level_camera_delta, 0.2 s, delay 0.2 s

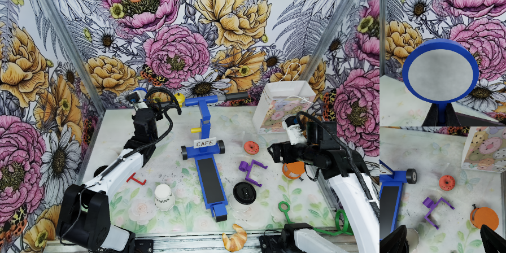R 343 597 394, -14 74 65, 98 1 21, 94. L -174 540 573, -20 4 98, 92 -33 20, 11. Camera 860, 0 77 64, 100 0 0

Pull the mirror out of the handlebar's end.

R500500500 L464501491500488502489
